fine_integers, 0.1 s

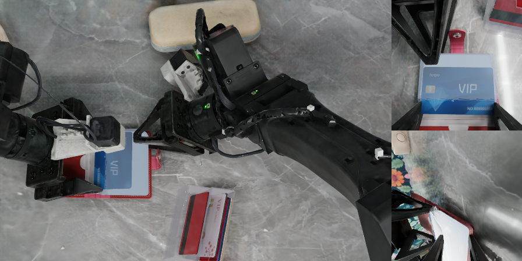R 415 54 25, -3 80 -60, -4 -60 -80, 32. L 385 134 34, -1 -60 -80, -100 3 -1, 85. Camera 156 1 752, 34 -2 -94, -6 -100 0
41467,5436,2527,-22156,332,518,3200,38466,13428,3407,18168,-18898,6174,8471

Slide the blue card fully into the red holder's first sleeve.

41861,5213,4979,-21737,38,174,3188,38469,13660,2646,17484,-18286,6831,7968
